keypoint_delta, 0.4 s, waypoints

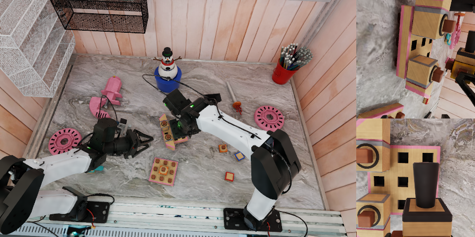R 29 751 381, -11 96 26, 95 2 30, 42. L -100 773 342, 82 48 32, 41 -87 27, 43. Camera 853, 2 86 50, 100 -2 0

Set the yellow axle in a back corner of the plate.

R500508504516502502494500493 L501491502497485510504482525
